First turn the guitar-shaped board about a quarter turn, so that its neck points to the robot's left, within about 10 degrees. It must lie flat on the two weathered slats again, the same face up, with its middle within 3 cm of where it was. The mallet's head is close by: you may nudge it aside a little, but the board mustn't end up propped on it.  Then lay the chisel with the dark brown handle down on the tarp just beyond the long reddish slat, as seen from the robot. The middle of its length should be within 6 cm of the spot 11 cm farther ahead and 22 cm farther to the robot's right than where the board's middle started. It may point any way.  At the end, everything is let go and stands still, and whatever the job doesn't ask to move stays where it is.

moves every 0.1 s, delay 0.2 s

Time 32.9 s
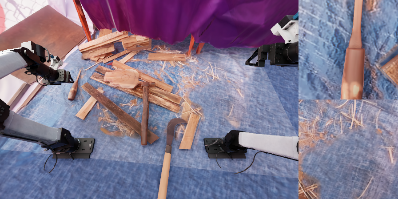C563 R607579329500588548600501499095 L379633345496597523599501515068

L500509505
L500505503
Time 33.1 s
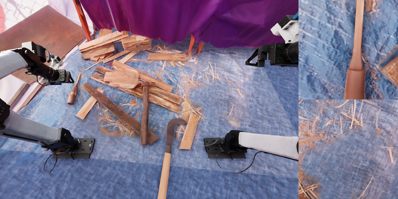C563 R607579329500588548600501499095 L379634346496597523599501513068

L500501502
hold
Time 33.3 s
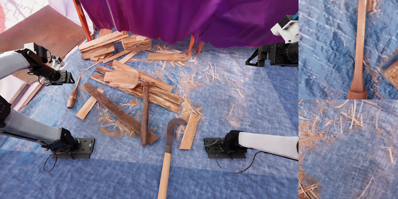C563 R607579329500588548600501499095 L379636346496597523599501513068

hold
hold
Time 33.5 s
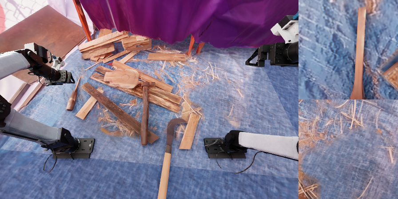C563 R607579329500588548600501499095 L379636347496597523599501512068

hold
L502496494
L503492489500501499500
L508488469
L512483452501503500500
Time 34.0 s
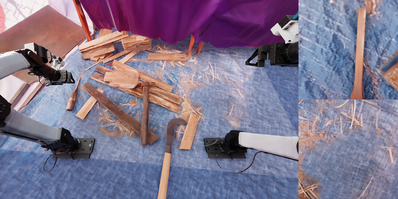C563 R607579329500588548600501499095 L379636346497597523599501512068

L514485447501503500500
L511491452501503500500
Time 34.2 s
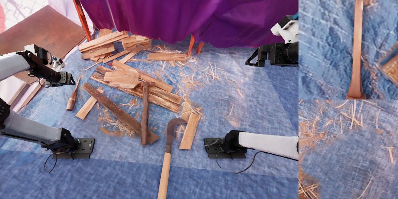C563 R607579329500588548600501499095 L380636342497597523599500511068

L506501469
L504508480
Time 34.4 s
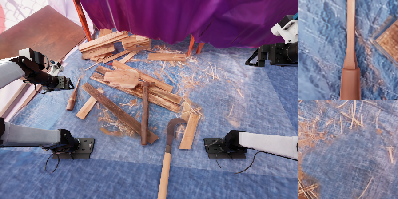C563 R607579329500588548600501499095 L383633334497597524600500509068

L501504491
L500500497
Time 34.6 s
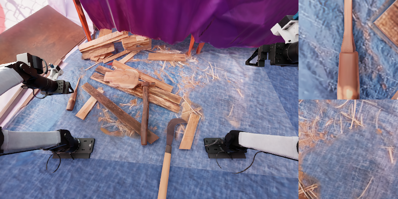C563 R607579329500588548600501499095 L384634329498597524600500508068

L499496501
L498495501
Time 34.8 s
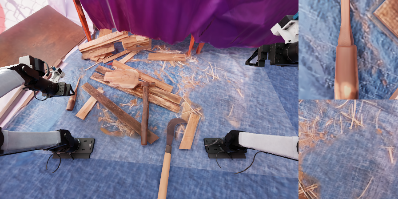C563 R607579329500588548600501499095 L384636327499598522600500507068

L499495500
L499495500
